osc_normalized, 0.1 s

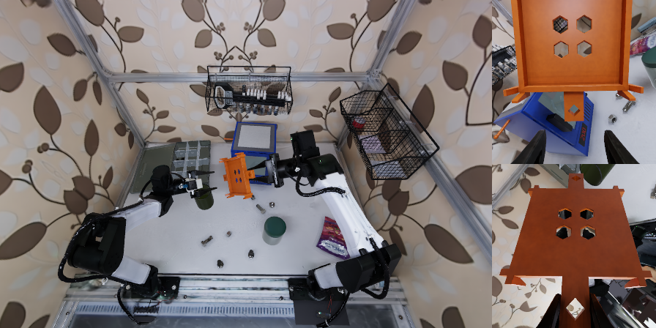R 269 -69 351, 8 92 -37, -78 -17 -60, 26. L 333 86 220, 26 -96 -7, -78 -17 -60, 56. Camera -127 -61 895, 63 2 -78, 1 -100 -2

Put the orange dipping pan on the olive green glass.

[0.000, 0.000, 0.000, 0.000, 0.000, 0.000, 1.00, 0.016, -0.045, -0.009, -0.010, 0.004, -0.007, -0.17]
